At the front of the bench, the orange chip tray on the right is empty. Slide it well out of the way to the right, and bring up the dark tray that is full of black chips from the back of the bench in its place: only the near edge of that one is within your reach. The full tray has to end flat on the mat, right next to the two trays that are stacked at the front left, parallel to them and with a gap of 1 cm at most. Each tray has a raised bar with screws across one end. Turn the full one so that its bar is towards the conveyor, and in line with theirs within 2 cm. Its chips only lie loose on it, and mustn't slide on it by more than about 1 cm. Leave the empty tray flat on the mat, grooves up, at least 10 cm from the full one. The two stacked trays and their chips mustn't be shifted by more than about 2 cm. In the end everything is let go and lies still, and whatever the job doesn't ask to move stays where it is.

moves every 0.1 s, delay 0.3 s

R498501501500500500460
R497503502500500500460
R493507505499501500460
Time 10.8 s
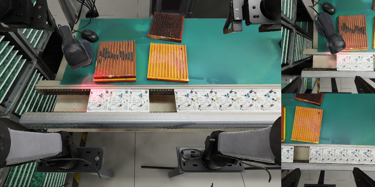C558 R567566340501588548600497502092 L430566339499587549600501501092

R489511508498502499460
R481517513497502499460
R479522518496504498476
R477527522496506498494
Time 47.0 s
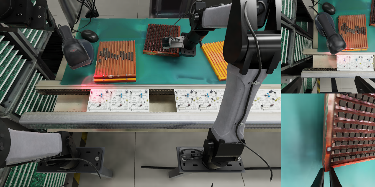C558 R548637390486593535507466594011 L430566339499587549600501501092

R500503504501504502490
R500502503501503502490
R500501502501502501490
R500500503
R500500502
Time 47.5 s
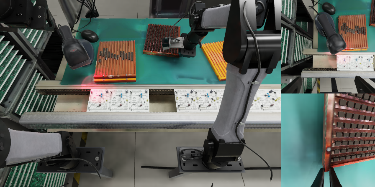C558 R548638390486593534509467594011 L430566339499587549600501501092

R500500502
R500500502
R500500502
R500501502
R500500502
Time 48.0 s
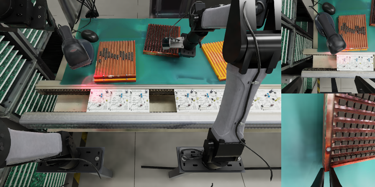C558 R548638390486593534509467594011 L430566339499587549600501501092

R500500502
R500500502
R500500501501501501518
R500499500500500500518
R500499500500500500515
R500495502
R500495502
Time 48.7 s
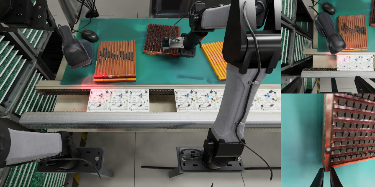C558 R548639390486593534511467594027 L430566339499587549600501501092

R500494502
R500493501499499500500
R500491501498499500500
R500489500496499500500
R500487501495499500500
R499488501493500500500
R499493498490500500500
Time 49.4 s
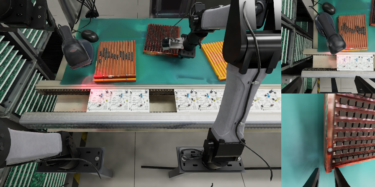C558 R548638390486593533511468594028 L430566339499587549600501501092

R499497496487500500500
R499499494485500500500
R498499493485500500500
R498499491484500500500
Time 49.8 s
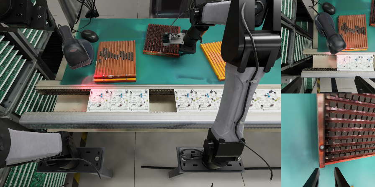C558 R548635392487595530512472595028 L430566339499587549600501501092

R497498489484500501500
R497498489484500501500
R497498487485499501500
R497499486486499501500
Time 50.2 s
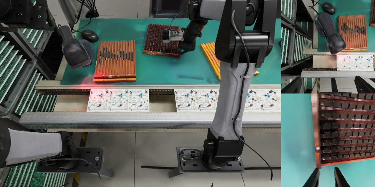C558 R548635394487597520514482597028 L430566339499587549600501501092

R497501485487499501500
R496502486489499501500
R496504488491499501500
R496506489492498501500
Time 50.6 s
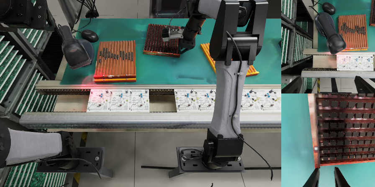C558 R548636394487598512515490598028 L430566339499587549600501501092

R497505491494498501500
R497507491494498501500
R497509491494498501500
R497508491494498501500
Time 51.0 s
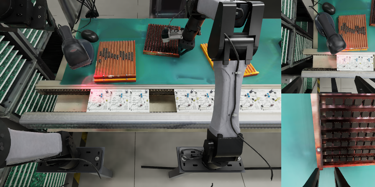C558 R548637393487599509516493598028 L430566339499587549600501501092

R496508491494498501500
R497508491494498501500
R497508491494498501500
R497508491494498501500
R497508492494498501500
R497508492495498501500
R497508492495498501500
R497508492496498501500
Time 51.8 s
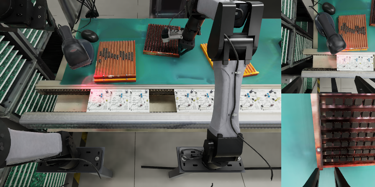C558 R548637393487599508516494599028 L430566339499587549600501501092

R497507492496499501500
R497507492496499501500
R497508492496498501500
R497508492496499501500
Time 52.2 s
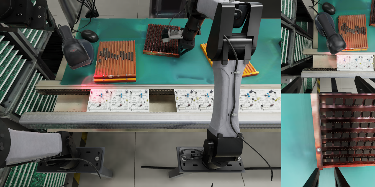C558 R548637393487599507516495599028 L430566339499587549600501501092

R497507492496499501500
R497507492496499501500
R497504492496498501500
R497499492496499501500
R497497492496499501500
R496494492496499501500
R496493492497499501500
R497492492
R499488498
R500488499
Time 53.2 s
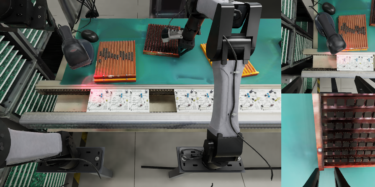C558 R547638391486599503516499599028 L430566339499587549600501501092

R500490499
R500492499
R500494499
R500496499
R499498499
R499500499
R499502499
R500503499
R500503499
R499503499
R500503499
R500503499
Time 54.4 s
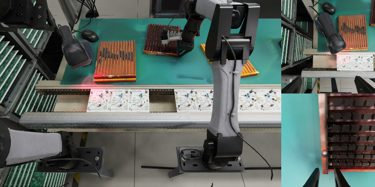C558 R547638391486599503515499599028 L430566339499587549600501501092

R499503499
R500503499
R500503499
R499503499
R499503499
R500503499
R500503499
R500503499
R500503499
R500503499501499500472
R499503499501499500472
R500503498501499500489
R500503500501499500491
R500503500501499500491
